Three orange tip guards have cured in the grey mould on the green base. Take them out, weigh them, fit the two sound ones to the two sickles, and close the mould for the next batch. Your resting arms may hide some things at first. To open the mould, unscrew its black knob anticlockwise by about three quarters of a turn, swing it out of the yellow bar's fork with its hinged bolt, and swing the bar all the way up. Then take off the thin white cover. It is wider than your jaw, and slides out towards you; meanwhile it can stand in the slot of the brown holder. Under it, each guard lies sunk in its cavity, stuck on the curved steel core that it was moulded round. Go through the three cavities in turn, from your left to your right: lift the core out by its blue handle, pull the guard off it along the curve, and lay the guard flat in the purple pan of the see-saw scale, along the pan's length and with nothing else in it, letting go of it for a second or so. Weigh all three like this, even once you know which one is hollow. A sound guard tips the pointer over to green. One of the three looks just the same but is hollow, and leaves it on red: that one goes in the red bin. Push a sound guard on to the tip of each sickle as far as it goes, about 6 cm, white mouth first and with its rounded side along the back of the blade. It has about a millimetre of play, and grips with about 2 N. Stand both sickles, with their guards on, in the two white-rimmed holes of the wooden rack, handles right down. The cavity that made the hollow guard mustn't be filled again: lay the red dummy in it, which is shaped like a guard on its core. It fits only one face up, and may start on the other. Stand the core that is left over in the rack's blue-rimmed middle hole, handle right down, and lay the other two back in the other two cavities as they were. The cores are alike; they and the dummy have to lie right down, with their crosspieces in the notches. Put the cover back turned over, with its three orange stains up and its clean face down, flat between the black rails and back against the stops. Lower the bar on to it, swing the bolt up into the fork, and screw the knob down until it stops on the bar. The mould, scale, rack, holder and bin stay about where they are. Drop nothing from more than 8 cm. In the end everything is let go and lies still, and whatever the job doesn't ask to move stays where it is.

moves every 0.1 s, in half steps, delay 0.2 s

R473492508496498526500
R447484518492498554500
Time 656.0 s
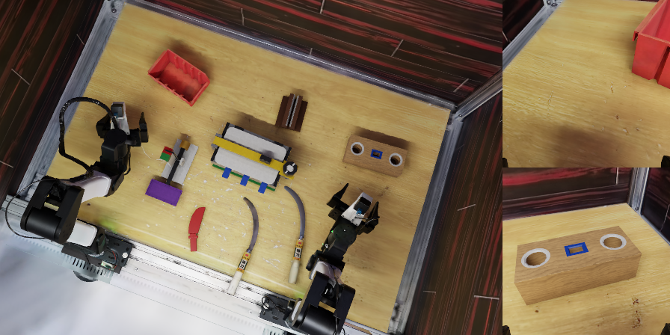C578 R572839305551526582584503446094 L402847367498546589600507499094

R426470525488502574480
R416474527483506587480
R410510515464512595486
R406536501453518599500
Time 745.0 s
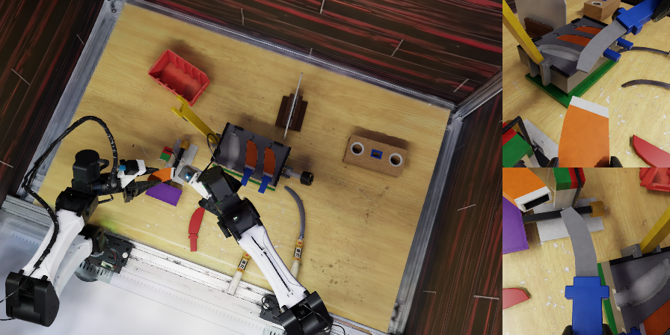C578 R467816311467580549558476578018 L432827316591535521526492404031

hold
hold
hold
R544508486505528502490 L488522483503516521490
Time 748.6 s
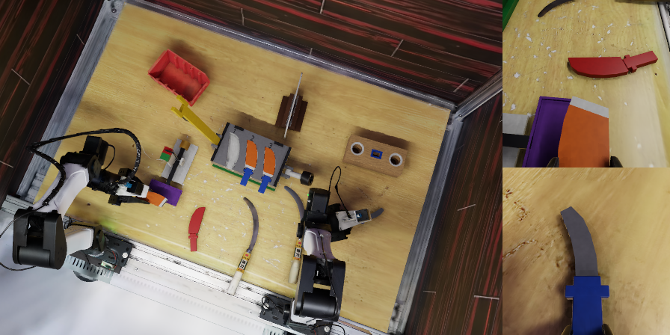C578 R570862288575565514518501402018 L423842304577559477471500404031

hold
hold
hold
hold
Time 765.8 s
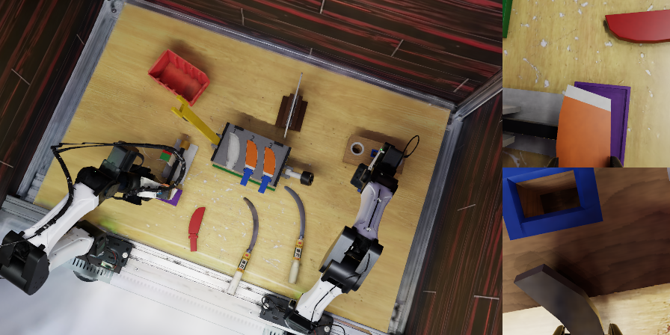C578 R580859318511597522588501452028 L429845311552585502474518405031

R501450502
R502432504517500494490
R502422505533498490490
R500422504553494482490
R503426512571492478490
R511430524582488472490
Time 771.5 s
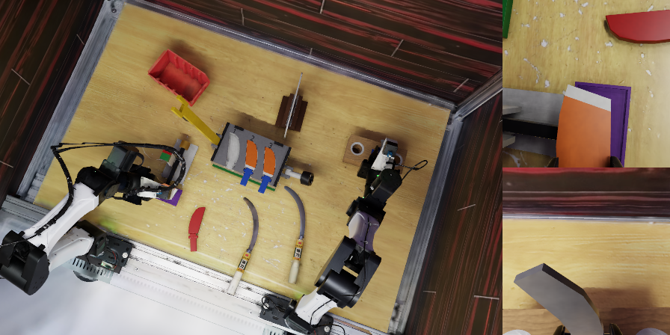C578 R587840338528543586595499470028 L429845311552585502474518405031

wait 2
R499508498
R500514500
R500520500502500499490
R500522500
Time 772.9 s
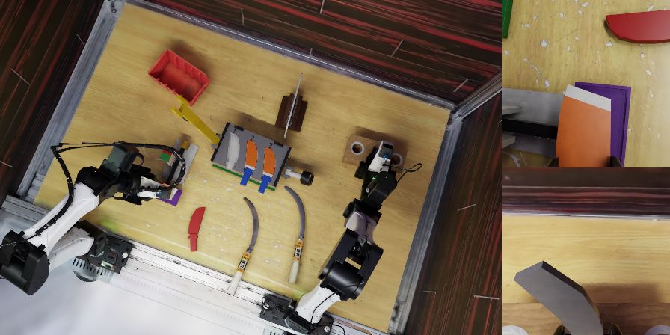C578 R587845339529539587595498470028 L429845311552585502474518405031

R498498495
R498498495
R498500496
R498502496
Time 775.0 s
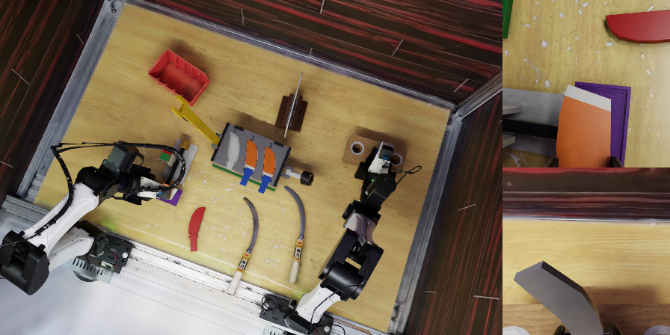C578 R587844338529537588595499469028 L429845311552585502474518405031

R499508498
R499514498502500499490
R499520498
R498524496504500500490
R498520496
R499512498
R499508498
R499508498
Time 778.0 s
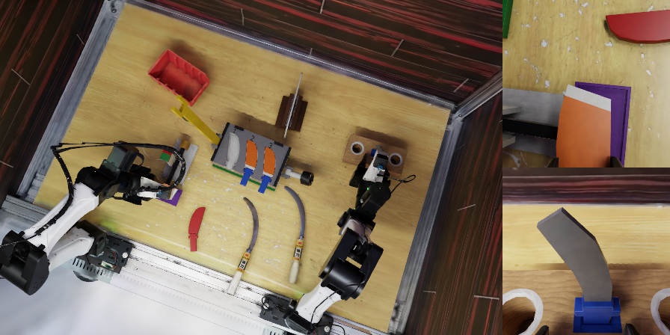C578 R583849331527538588595501470047 L429845311552585502474518405031

R421468393465494525514
R404500386449492532509
R393520377439492535500
R386534370432492533500
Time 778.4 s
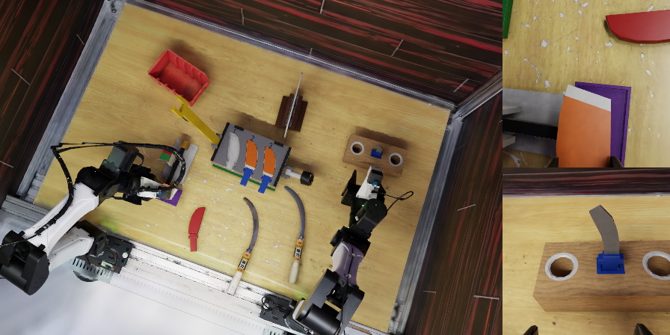C578 R573837317523546586596505472060 L429845311552585502474518405031

R380538363428492531500
R386530361425494523500
R392518360426496516500
R397506360429496508500
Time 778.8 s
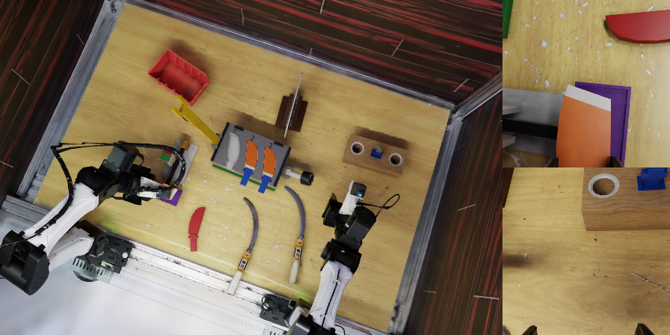C578 R556839300510571570596512475061 L429845311552585502474518405031

R401502356428498502500
R406502352428500496500
R413498353430502490500
R451496388449506490500
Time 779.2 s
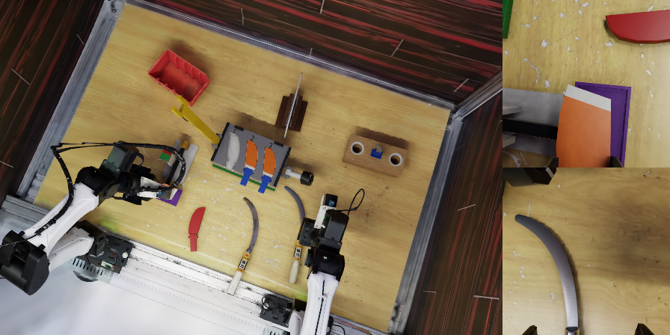C578 R537841283501590544597509479061 L429845311552585502474518405031

R490490425469512490500
R519488460487516491500
R518482481496510491500
R514480492501506493500
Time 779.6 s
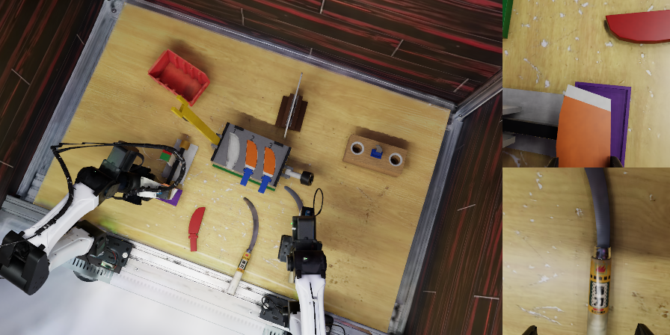C578 R526842269501598520598503481061 L429845311552585502474518405031

R511480495502504495500
R507484497
R505492498
R503498497
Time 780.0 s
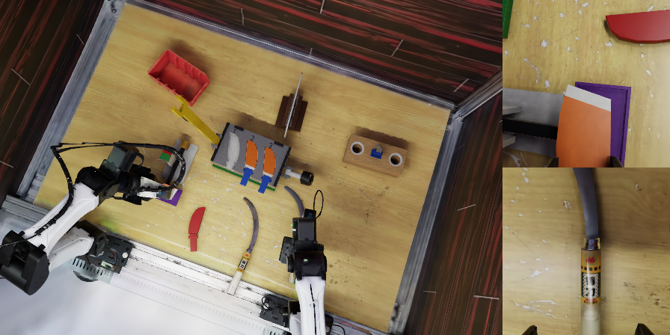C578 R527841267504598519597500478061 L429845311552585502474518405031

hold
hold
hold
hold
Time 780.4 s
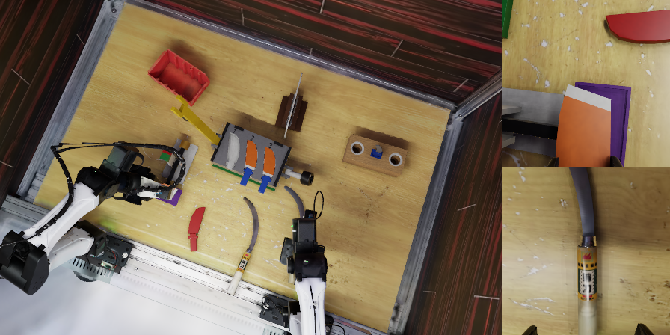C578 R527840266505598518597499477061 L429845311552585502474518405031

R499518498488500503500
R498536492475500507500
R497552488463498510500
R493558485459496512500
R491556484462494513500
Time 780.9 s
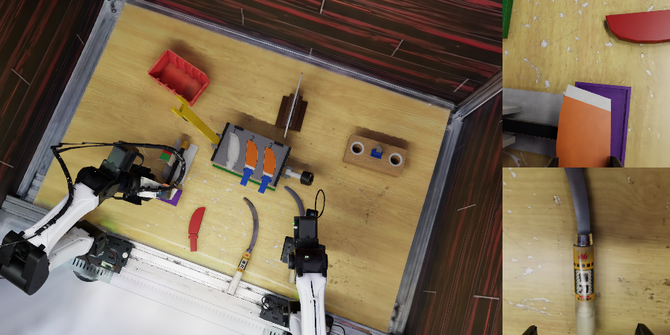C578 R528843266505599511597498475061 L429845311552585502474518405031

R490554487465494514500
R490536492476496511500
R490534492484496509500
R490530493491496509500
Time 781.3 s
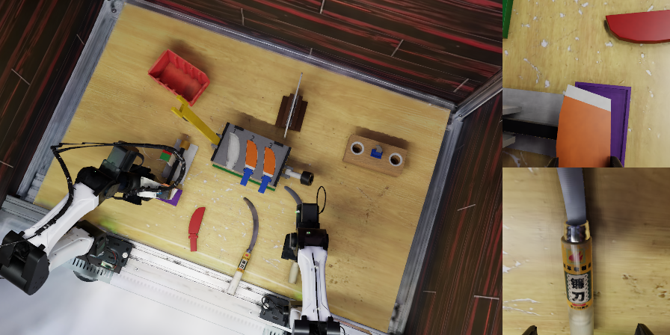C578 R529852264501599490597497476061 L429845311552585502474518405031

R491536491491496509500
R491532484490496507500
R489532481490496507500
R490530478492496506500
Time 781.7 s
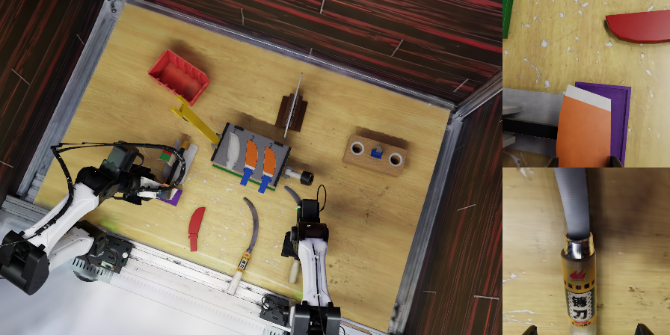C578 R528855265499599487597498476061 L429845311552585502474518405031

R489534476492496506500
R488534475492496506500
R489534476492496506500
R490532478492496506500
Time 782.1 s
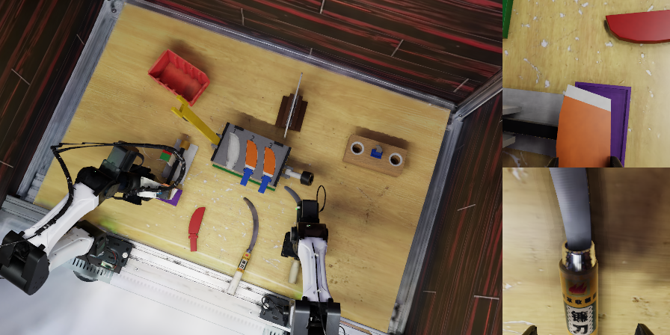C578 R528858265499599487597498476061 L429845311552585502474518405031

R490526478492496506500
R490520478492496506500
R490516478492496506500
R489516476490496507500
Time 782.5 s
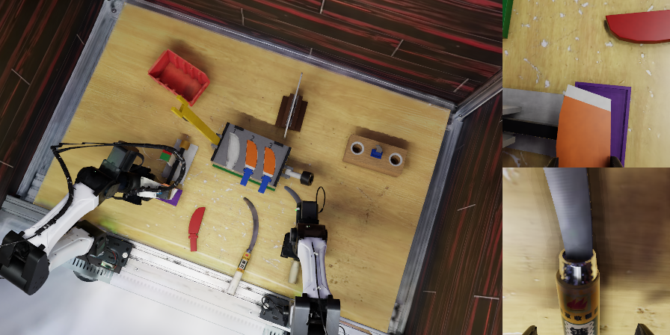C578 R528860264499599487597498476061 L429845311552585502474518405031

R490516474489496505500
R492512477491496504500
R494506487495496502500
R496502495
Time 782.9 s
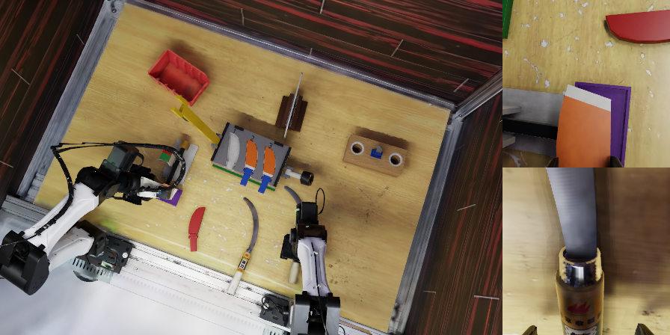C578 R528862263498599485597499476061 L429845311552585502474518405031

hold
hold
hold
R499500498498500501460
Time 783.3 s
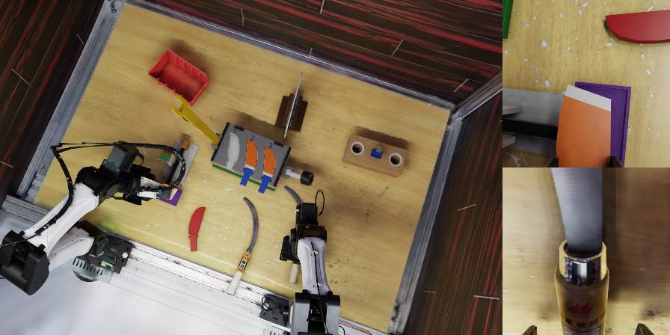C578 R527862262497599483597499477061 L429845311552585502474518405031

R499500498498500501460
R499498498500500500460
R502498499500500500477
R502498499500500500477
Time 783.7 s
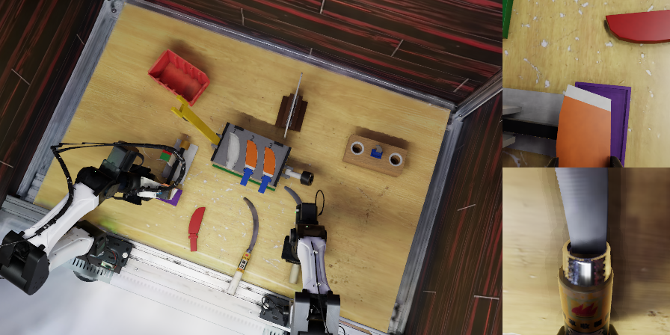C578 R527863262496598483597500477023 L429845311552585502474518405031

R502498499500500500478
hold
R500468500
R500438500
R501410502
R501398506
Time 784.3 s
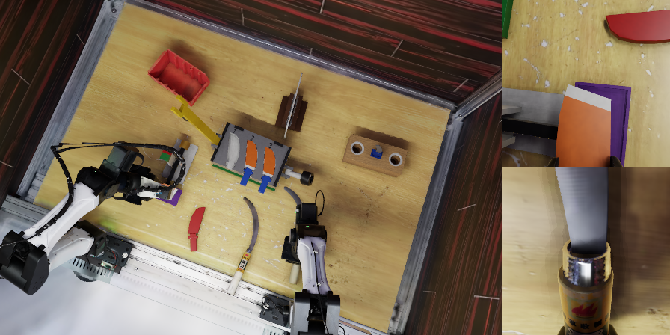C578 R527861261496598482597500478023 L429845311552585502474518405031

R500426500
R500460491
R499484489
R500490496
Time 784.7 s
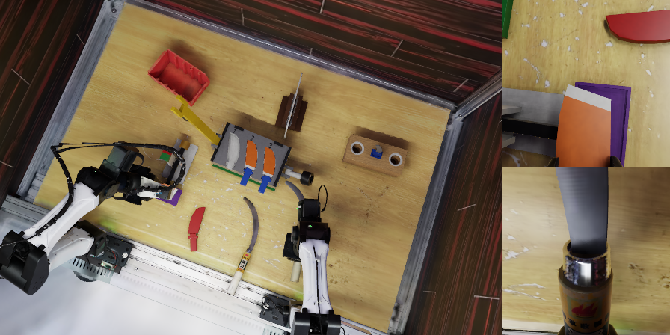C578 R527849263496599484597500478023 L429845311552585502474518405031

R502492504
R502492508
R500492509
R500492509
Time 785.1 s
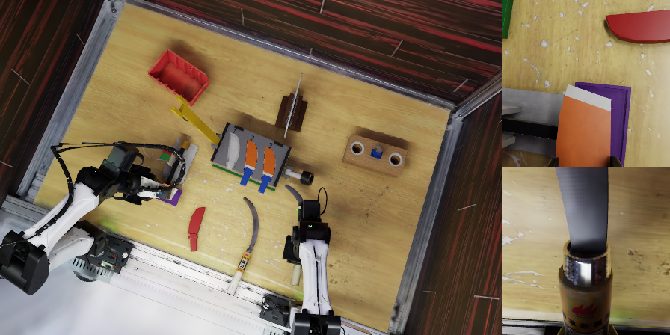C578 R527848260496598481597499478023 L429845311552585502474518405031

R502494508
R500496504
R501500502
hold
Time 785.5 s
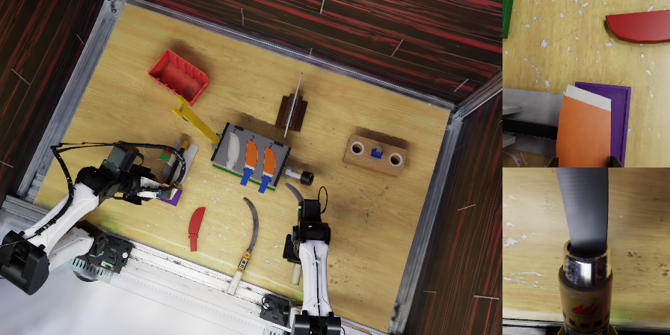C578 R527847261496598482597500478023 L429845311552585502474518405031

hold
R493476534521490502490 L530464513510492502490
R487452568539480504490 L558430526521484502490
R487444601560470506490 L586404549531472497490
R484450615568464509490 L589400569536456492490
R479482617569458506490 L589408580536444488490
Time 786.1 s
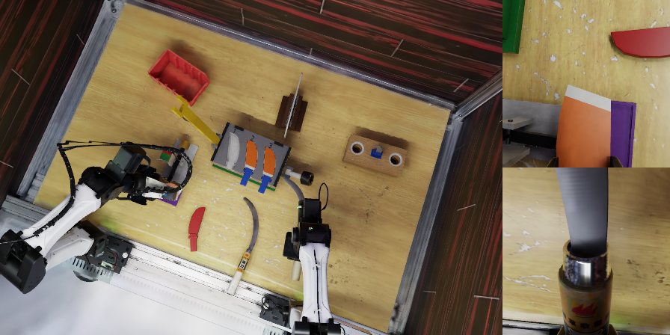C578 R527843266496600493598502482023 L435839311552585506473523407031

R473502624571456501490 L593412587537438485490
R473506638576456494490 L595406588540436482490
R472498647579458490490 L597396588545436477490
R483488622562472491490 L593392587547440474490
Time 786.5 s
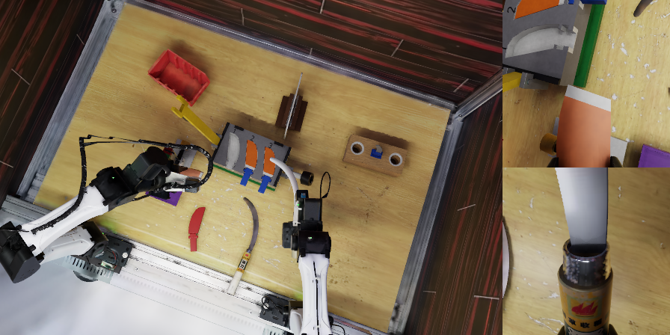C578 R524840281493597523600507502023 L451825319553580529489540409031

R490482588546484494490 L587392585549444473490
R494488553528492498490 L557418571538454478490
R494498531517494499490 L531440554527464483490
R497504521511496499490 L525462535517478490490
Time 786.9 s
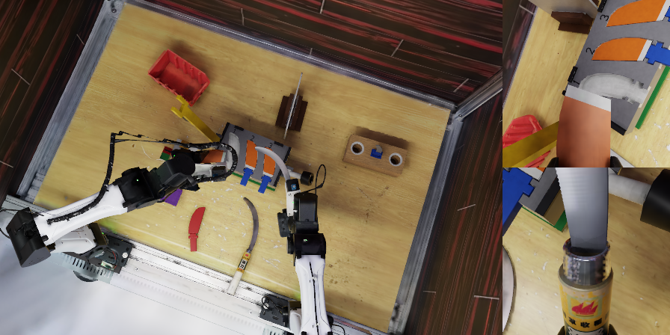C578 R522839294492589545599501516023 L467813327551567554511557419031

R495504518509496500490 L538474525513488494490
R496502515507498501490 L553480515510496498490
R495502513 L558486511509500500490
R497502508 L540484510508498498490
